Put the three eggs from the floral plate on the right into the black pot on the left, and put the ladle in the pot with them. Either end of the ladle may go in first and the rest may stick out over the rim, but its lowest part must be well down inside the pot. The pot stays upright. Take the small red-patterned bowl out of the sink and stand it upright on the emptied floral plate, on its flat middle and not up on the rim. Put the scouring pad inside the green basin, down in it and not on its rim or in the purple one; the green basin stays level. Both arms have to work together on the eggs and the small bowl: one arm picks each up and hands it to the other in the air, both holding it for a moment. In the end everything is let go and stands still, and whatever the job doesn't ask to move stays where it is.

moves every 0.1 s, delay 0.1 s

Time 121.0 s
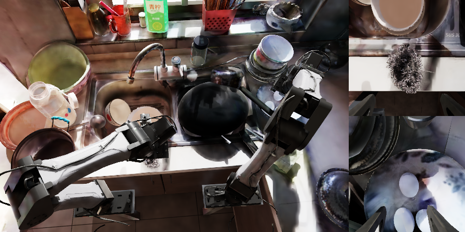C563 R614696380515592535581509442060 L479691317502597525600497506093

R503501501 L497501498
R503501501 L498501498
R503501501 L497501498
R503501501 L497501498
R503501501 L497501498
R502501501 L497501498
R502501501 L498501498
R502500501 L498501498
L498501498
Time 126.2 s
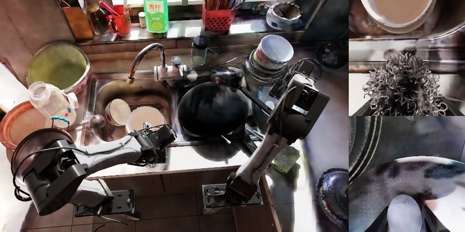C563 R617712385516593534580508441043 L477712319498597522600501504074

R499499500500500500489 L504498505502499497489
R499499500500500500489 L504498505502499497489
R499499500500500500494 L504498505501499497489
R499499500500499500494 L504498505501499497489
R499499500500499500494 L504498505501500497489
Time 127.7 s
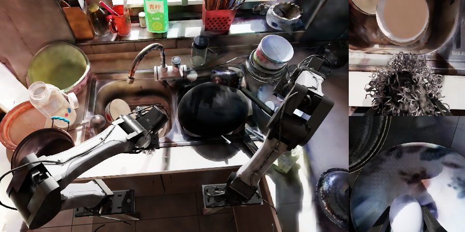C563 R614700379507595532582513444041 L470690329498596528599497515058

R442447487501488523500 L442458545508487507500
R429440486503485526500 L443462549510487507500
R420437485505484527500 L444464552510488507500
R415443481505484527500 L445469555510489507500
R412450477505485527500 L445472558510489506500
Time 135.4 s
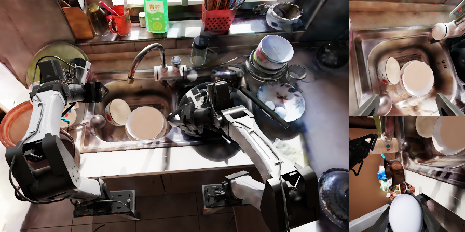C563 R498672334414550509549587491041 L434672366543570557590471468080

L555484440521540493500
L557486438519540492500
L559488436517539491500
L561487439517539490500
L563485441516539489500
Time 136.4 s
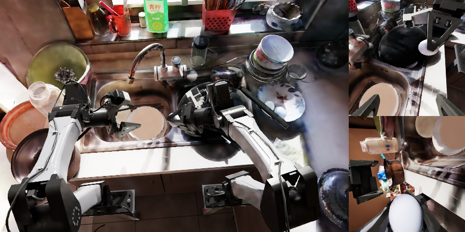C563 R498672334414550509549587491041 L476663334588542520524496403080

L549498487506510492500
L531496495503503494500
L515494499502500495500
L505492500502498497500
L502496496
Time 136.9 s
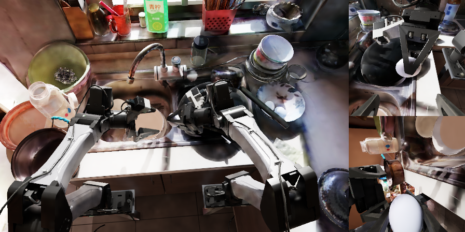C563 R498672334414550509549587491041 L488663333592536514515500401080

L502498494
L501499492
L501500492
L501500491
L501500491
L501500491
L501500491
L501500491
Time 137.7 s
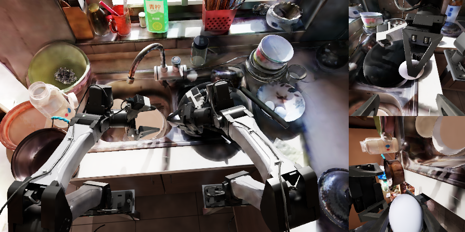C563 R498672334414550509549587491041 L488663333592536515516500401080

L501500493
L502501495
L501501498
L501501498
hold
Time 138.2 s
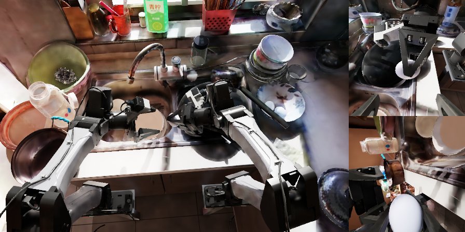C563 R498672334414550509549587491041 L489663331592535514515499401080

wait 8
L510506502498500501500
L521512504497500501500
L528514506497500501500
L528513511498498501500
L525510515499496500500
L524509515501496500500
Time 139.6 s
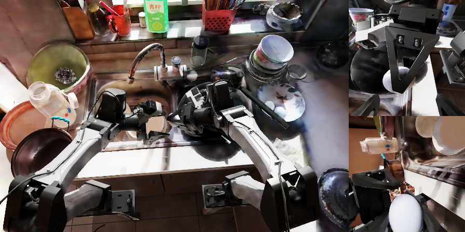C563 R498672334414550509549587491041 L499667331592537510512496401080

L522509514501496500500
L520508513501496500500
L513505512501496500500
L506503511501497500500
L501498510502497499500
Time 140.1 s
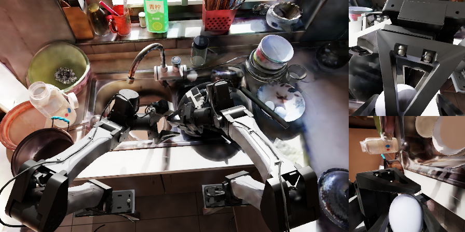C563 R498672334414550509549587491041 L505669333592537512514497401080

L500494508503498499500
L500494507503498499500
L500495506503499499500
L500495506503499499500
L500495506503499499500
L500495506503499499500
L500495506
L500496506
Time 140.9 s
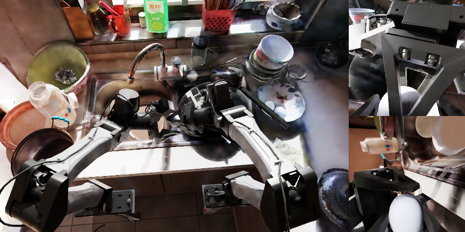C563 R498672334414550509549587491041 L505669333592536512514498401080

L500496505
L500497504
L499498504
L499498504
L499498504
L500498503
L500498503
L500498503
L499498504
L499498504
L500498503
L500498502
L500498503
L500498503
L500498502
L500498502501499500494
L500498503501499500494
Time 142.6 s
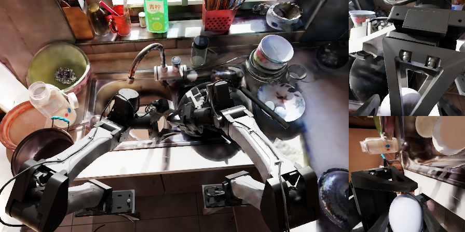C563 R498672334414550509549587491041 L505668334592536513514499401078

L500498503501499500489
L500498503501499500489
L500498502500500500489
L500498502500500500489
L500498502501500500489
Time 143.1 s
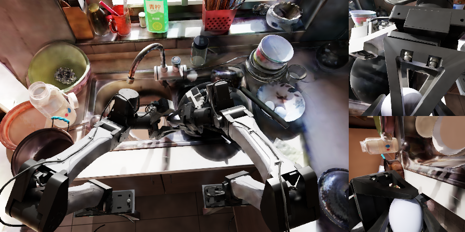C563 R497672334414550508549587491041 L505669334592536514515499401058

L500498501500500499489
R500500502 L500497500500501499489
R500500502 L501497500500501499489
R500500502 L501497500500501499494
R500500502 L501497500500501499494
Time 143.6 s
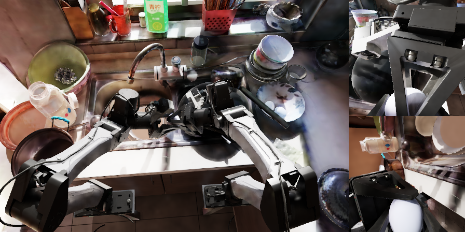C563 R497672334413549508549587491041 L505669334592537515516499401052

R500500503 L501497500500501499494
R500500503 L501497500500501499504
R500500503 L501497500
R500500503 L500497500
R500500503 L500497500
R500500503 L501497500
R500500502 L501497499
R500500503 L501497500
R501500503 L501497500
R501500503 L501497500
R500500502 L501497499
L501497500
R500500502 L501497500
R500500503501501500522 L501497500
R500500503501501500522 L501497500
R501500502501501500514 L501497500
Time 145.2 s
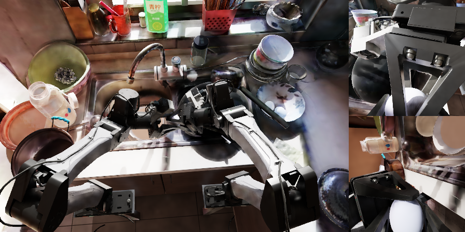C563 R497672334413549509548587492062 L505669334592537515516499401052

L501497499
R501502499 L501497499
R501502498 L501497499
R514496496 L487497497
R527491494 L474497495
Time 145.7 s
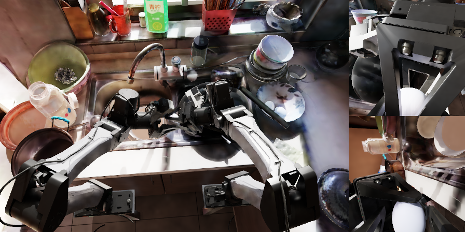C563 R498671335413549510548587493062 L505669334592536515516499401052

R548488494500500495500 L451499491499499502500
R561490489501497493500 L436504484497498506500
R567503488501494488500 L428511476493496511500
R566517485500491486500 L429515471490495515500
R562524483500488484500 L431514468488494517500
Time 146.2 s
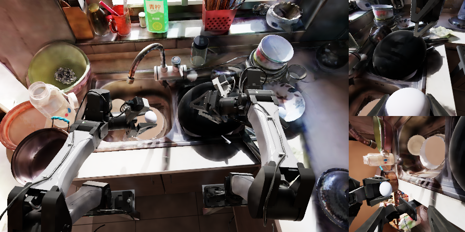C563 R524667346421556523557582496062 L479668336585544529531503405052

R562525485502488482500 L431515464487493518500
R563524489503489481496 L431516462485492519500
R563523491503490480500 L432517462483491519500
R563523493503490480500 L433516461481490519500
R563522495502491481500 L434514462479490518500
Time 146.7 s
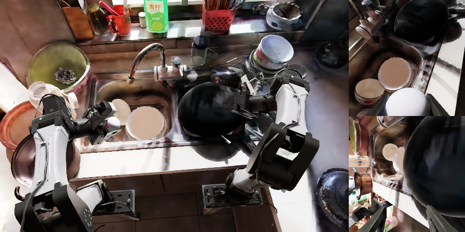C563 R554676352436572528576565507059 L447672332563565542551505414052

R564521496501491482500 L436509462478489517500
R564520497499491482500 L437505463477487515500
R565518497498491483500 L437501463475484513500
R565516497498491483500 L438498463474482512500
R566514495496491484500 L440495464472480510500
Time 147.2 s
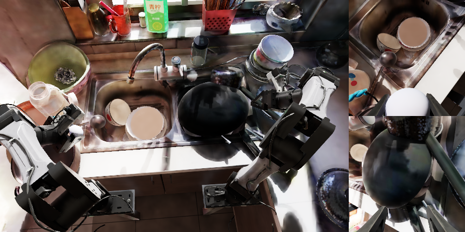C563 R585681359455583533589542515059 L415672325533585541571506430052

R566512494494491485500 L442493463471478509500
R566509492491491487500 L447499465472477506500
R563508489489491489500 L452506466474477504500
R549516486485491494500 L469522470479484500500
R536525484482491499500 L481533475484489498500
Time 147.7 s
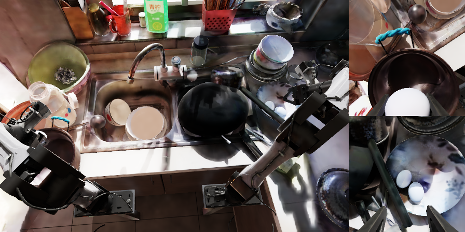C563 R618682366477591534596517521059 L390672319510596525587504450052

R507537483479493507500 L492527481489494497500
R486545481478495513500 L500520485491497496500
R474534479481496514500 L503512488493498496500
R475518482485496511500 L506509488494499495500
R478507484489497509500 L507509488494499495500
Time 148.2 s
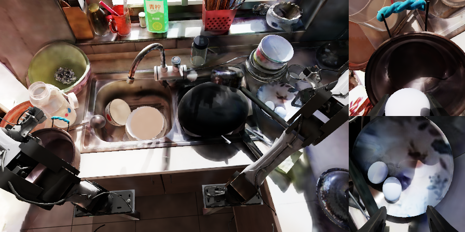C563 R624694366474594520595522522059 L386676317507597522588504453052

R481503484490498507500 L508509488493499494500
R482504484491498507500 L508509488493499494500
R481504484491498508500 L508509488493499494500
R481504484491498508500 L508509488493499494500
R481504485491498508500 L508509488494499494500
R481504484491498508500 L509508488494499495500
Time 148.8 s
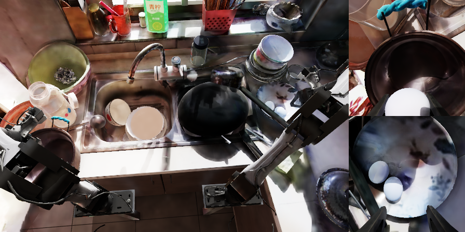C563 R624694366474594520595522522059 L386677317508598521588503453052

R481504485491498508500 L509506489495499495500
R481504485491498508500 L509506489495499495500
R481504485491498508500 L509506490495499495500
R482504485491498508500 L509506490495499495500
R482504485491498507500 L509506490495499495500
R483504486492498507500 L509506490495499495500
R484505487492498507500 L509506490495499495500
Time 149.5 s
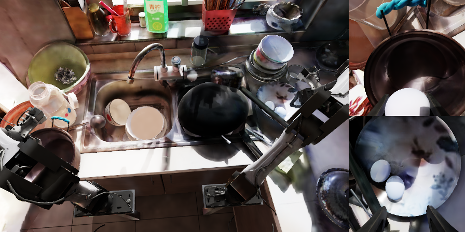C563 R624694365473594519595523522059 L386677316507598520588503453052

R484505487492498507500 L509506490495499495500
R484505487492498507500 L509504491496499495500
R485505488493498506500 L507503493497499496500
R485504488493498506500 L506502495498499497500
R485505488493498506500 L506502496498500497500
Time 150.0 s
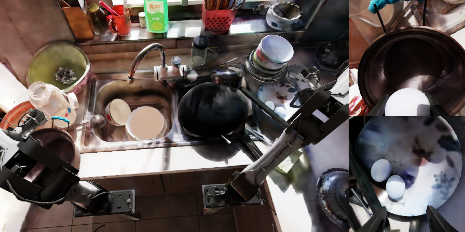C563 R623694365473594518595523522059 L387678315509598518589500454052

R485505488493498506500 L505501496498500497500
R485505488493498506500 L505501496498500497500
R485504488493498506500 L505501496498500497500
R485504488493498506500 L505501497
R486504489493498506500 L505501497
R487504490494498506500 L505501497
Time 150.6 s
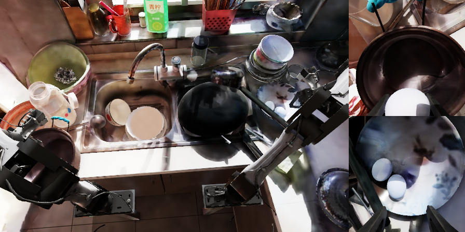C563 R623694365472594517595524522059 L387679315510598518589499454052

R487504490494499505500 L504501497
R488504491495499505500 L504500497
R489504491495499505500 L504500497
R489504491495499505500 L503499498
R489504491495499505500 L503499498
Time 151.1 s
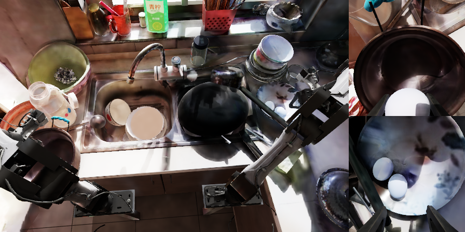C563 R622694364472594517594525522059 L388679315511598517589498454052

R489504491495499505500 L503499498
R489504491495499505500 L503499498
R490504492495499504500 L503499498
R491504494496499504500 L503499498
R493504495497499503500 L503499498
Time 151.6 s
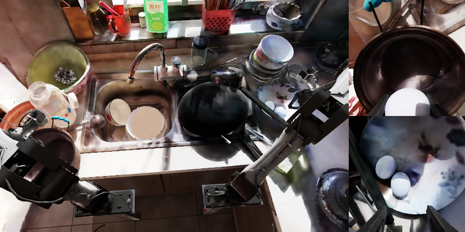C563 R621694363470594514594527522059 L388679314511598517589498454052

R495504496498499502500 L502499498
R496503497
R496503497
R497503497
R497503497
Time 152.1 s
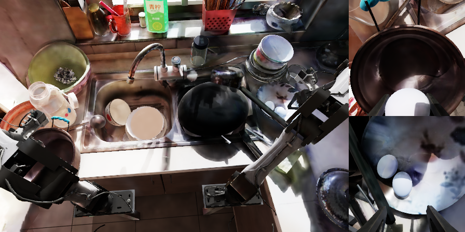C563 R620694363469594513594528522059 L389679314512598516589496454052

R497503497
R496503497
R497503497
R497502498
R498501498
R498501498
R490508504500498507494 L499502499501494502500
R483515511501496512494 L498506497502488504500
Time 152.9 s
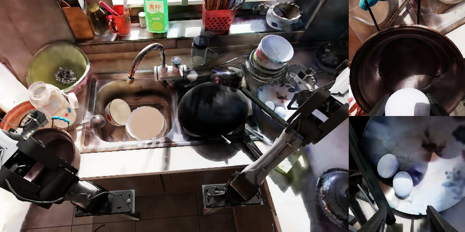C563 R620695362468594512593529523056 L389679314512598516589496455052

R483525514502495511494 L497519492501479504500
R487526517504496508500 L494528491501472505500
R490518515504499505500 L489537493501470507500
R493515513504502503500 L485543496502470508500
R496517507501501500500 L484544501502478508500
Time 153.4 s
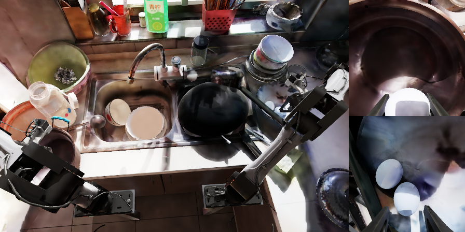C563 R615705364459591507589538526051 L392692308512598514598491483052

R498520503499501498500 L482542505503485507500
R499519504 L481532509504492508500
R499518504499501498500 L483527509504496507500
R501511505 L485522508503498507500
R503507505 L487520507503498506500
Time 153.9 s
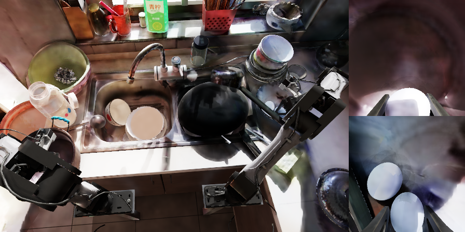C563 R612710364459591505588539527051 L390705308508599515600492494052

R502501502 L489515506503499505500
R501495500499502500500 L491510506503499505500
R501495500 L492505505502499505500
R501495500 L493504504502500504500
R501496500 L495504503502500503500
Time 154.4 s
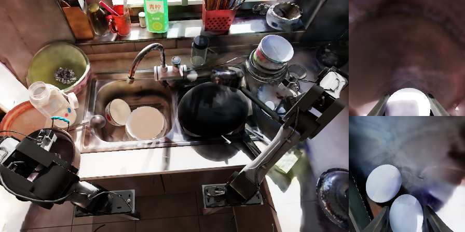C563 R612710364459591505588538527051 L389708308507599515600494494052

R502496500 L495504503502500503500
R502496500 L495504503502500503500
R502496501 L495504503502500503500
R502496501 L495504504502500503500
R502497501 L496503503501500503500
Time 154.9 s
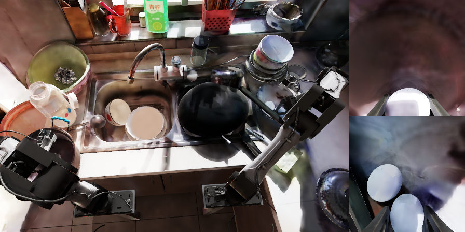C563 R612710364459591505588539527051 L388708308506599516600495495052

R501498500 L496502503
R501497500 L497502502
R502498500 L498502502
R502497500 L499502502
R501498500 L499502501
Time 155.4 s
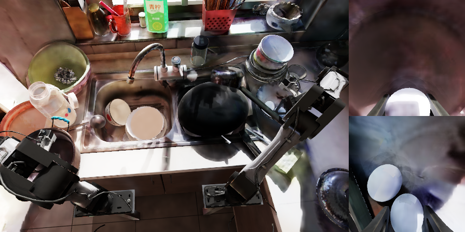C563 R612710364459591504588539527051 L387708308505599516600496494052

R501498500 L499502501
R502498500 L499502502
R502498500 L499502502
R501498500 L499502501
R502497500 L499502501
R502498500 L499502502
R501498500 L499501501
R501497500500501499494 L499502502501500501514
R501497500500501499494 L499501502501500501514
R502498500500501500489 L499501501500500501509
R501498501500501500489 L500502501
R501497501500501500489 L500501501
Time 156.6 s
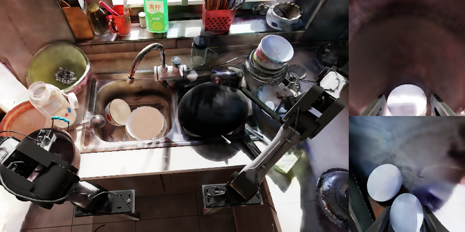C563 R612710364459591504588539527045 L387708308504599516600496494065

R501497501500502500494 L500501501
R501497501500501500494 L499501501
R513489497498504497494 L501480503
R524480494496507494504 L502459504501500501500
R530464492497508490500 L501439503
